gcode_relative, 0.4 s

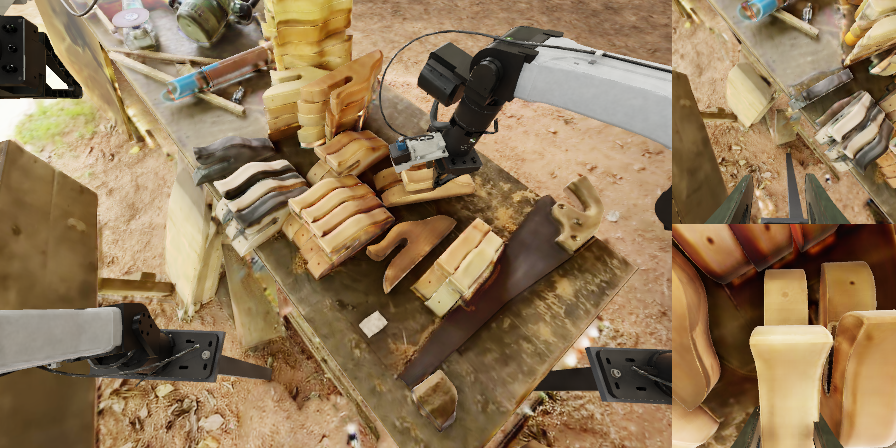R 335 -71 66, -3 13 -99, 98 22 0, 32. L 273 464 307, 48 2 -88, 3 -100 -1, 38. Camera -41 99 556, 47 4 -88, 4 -100 -2

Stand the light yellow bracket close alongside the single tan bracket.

T1 G91 G1 X-0.2 Y0.8 Z0.5 A-0.1 B-0.2 C0.1 S47.2
T2 G91 G1 X0.0 Y0.0 Z0.0 A0.0 B0.0 C0.0 S37.4
